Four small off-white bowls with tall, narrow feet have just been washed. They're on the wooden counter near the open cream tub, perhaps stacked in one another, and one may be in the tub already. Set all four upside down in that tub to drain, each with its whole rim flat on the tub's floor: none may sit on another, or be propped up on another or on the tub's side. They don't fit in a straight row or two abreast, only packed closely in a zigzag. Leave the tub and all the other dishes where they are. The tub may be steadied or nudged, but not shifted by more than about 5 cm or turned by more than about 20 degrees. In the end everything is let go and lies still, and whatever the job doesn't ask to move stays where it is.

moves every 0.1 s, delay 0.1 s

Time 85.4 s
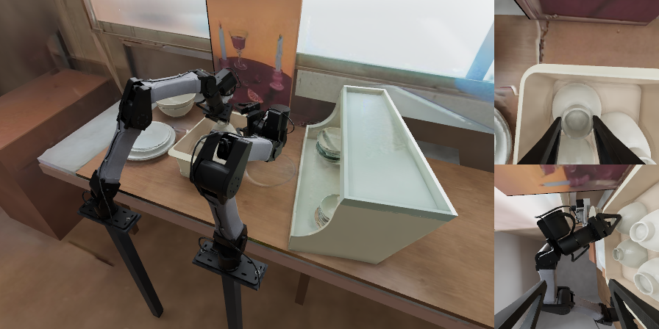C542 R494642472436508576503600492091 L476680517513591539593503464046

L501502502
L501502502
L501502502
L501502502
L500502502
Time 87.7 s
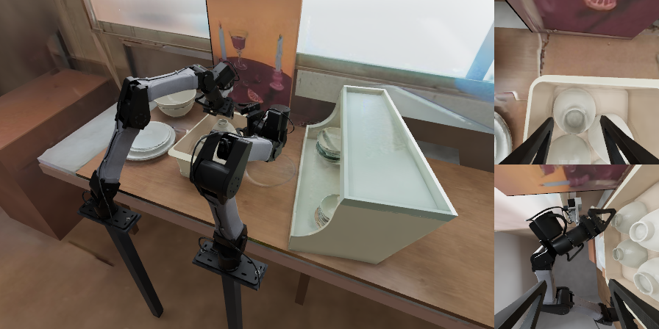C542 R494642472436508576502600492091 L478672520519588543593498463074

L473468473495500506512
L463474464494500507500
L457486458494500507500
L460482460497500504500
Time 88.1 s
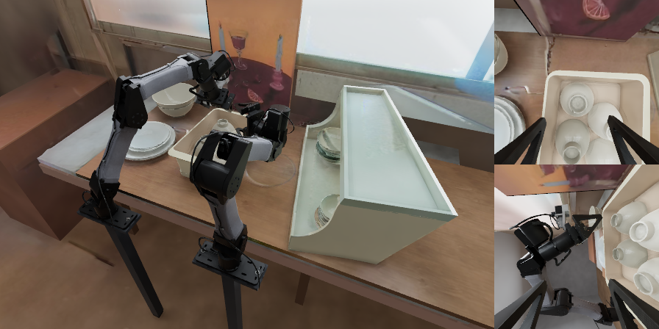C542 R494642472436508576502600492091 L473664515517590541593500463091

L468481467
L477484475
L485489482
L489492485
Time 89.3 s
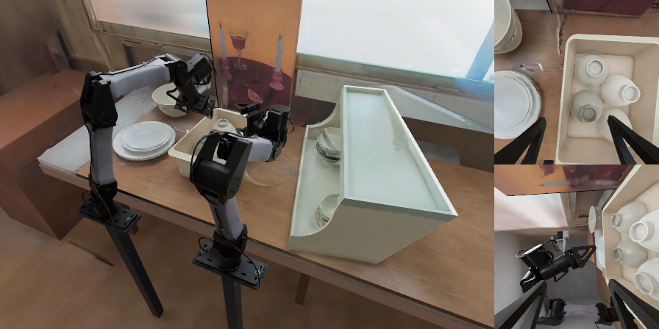C542 R494642472436508576502600492091 L457661501513592538593502463091

L499491493
L499491493
L499490494502500498500
L499489494502500498500
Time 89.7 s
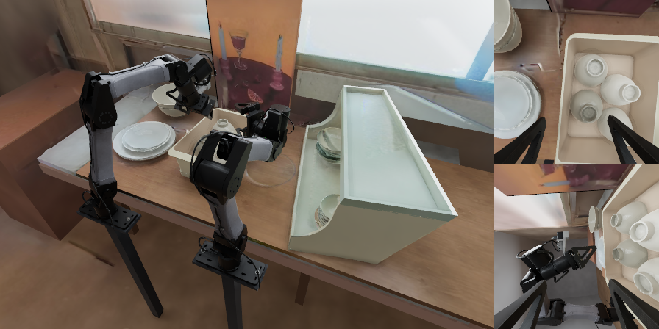C542 R494642472436508576502600492091 L457661501513592538593502463091

L499489494502500498500
L499491495502500498500
L499495498
hold
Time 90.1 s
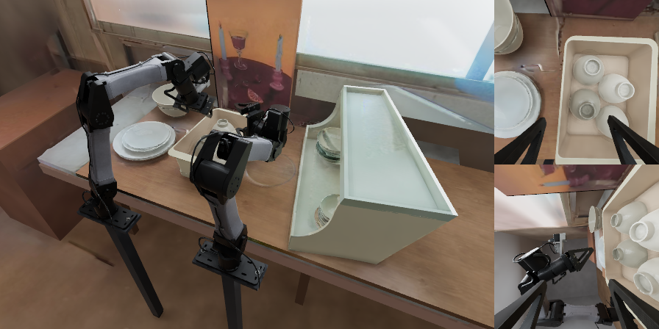C542 R494642472436508576502600492091 L457658499515591539593501462091

L500502501
L500502501
L500502501
L500502501
L500502501
L500502501
L500502501
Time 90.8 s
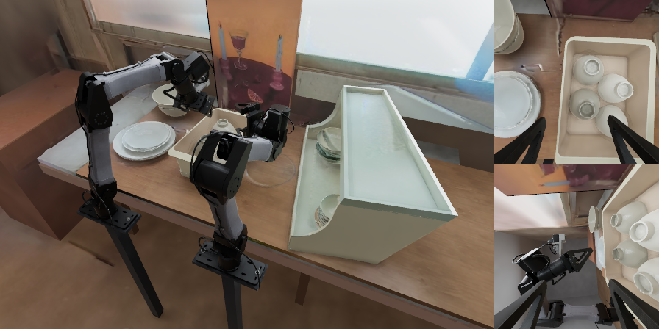C542 R494642472436508576502600492091 L457658499515591539593500463091

L500502501
L500502501
L500502501
L500502501
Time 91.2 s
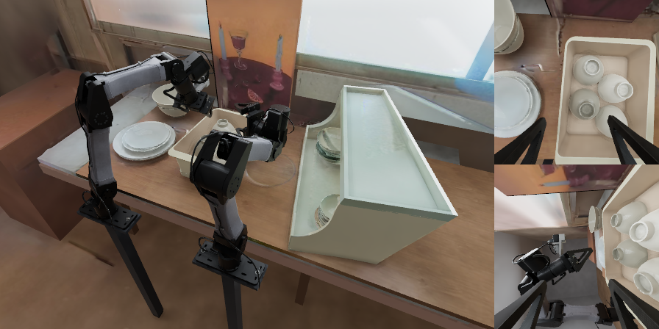C542 R494642472436508576502600492091 L457658499515591540593500463091

hold
L500502500
hold
hold
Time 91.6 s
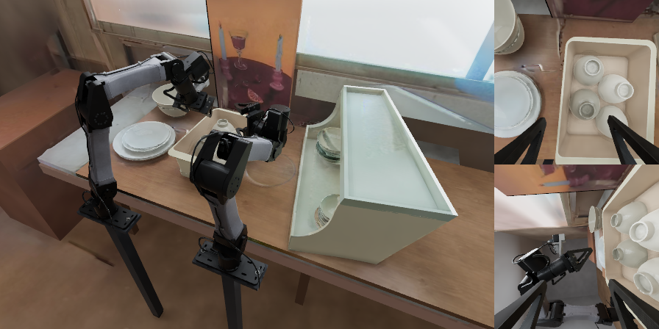C542 R494642472436508576502600492091 L457658499515590540593501463091

hold
hold
hold
hold
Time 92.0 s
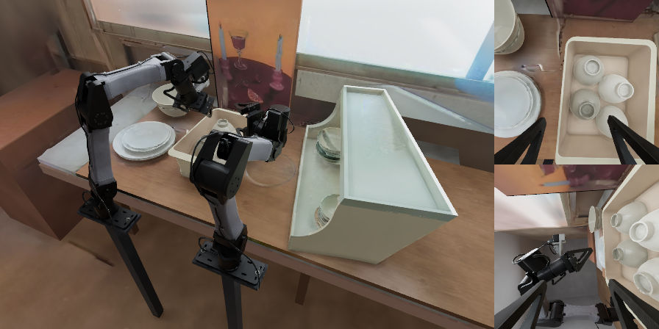C542 R494642472436508576502600492091 L457658499515591540593501463091

done
